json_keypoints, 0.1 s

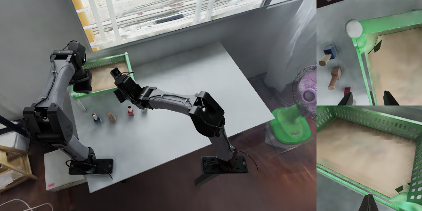R 343 176 169, 66 51 -54, 62 -78 2, 0. L 321 320 193, 15 6 -99, 98 8 15, 42. Camera -175 -8 937, 47 0 -88, -2 -100 -1
{"right": {"points": [263.3, 114.4, 233.8, 336.9, 183.9, 168.5, 349.3, 168.2, 168.9]}, "left": {"points": [303.0, 312.3, 311.8, 351.0, 322.2, 198.0, 290.3, 317.1, 188.6]}}

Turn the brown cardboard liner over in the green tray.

{"right": {"points": [271.1, 122.0, 241.7, 345.3, 193.2, 179.1, 357.8, 177.6, 179.2]}, "left": {"points": [301.6, 316.6, 304.6, 343.1, 322.0, 187.9, 281.8, 313.7, 182.3]}}
